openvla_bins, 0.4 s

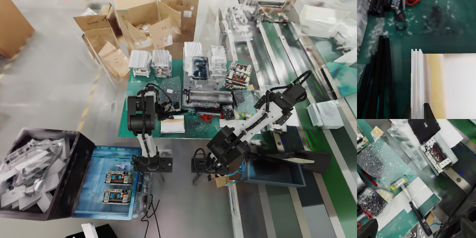R 437 -38 779, 37 3 93, 72 62 -30, 94. L -38 -14 987, 64 36 68, 4 87 -49, 13. Camera 905, 2 -46 -89

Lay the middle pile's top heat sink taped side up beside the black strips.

128 128 128 128 128 128 255 128 128 128 129 127 127 0
